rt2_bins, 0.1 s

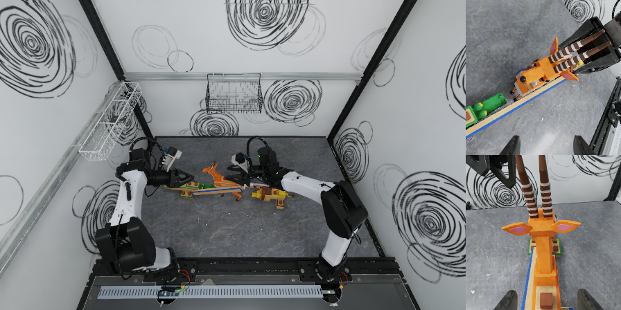R 342 74 192, 12 95 -30, 99 -12 1, 49. L 295 237 237, 34 -81 -48, -58 -58 57, 42. Camera -126 65 886, 64 -1 -77, 0 -100 1

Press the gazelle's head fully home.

0 128 128 128 128 128 128 121 128 128 128 128 128 128 138
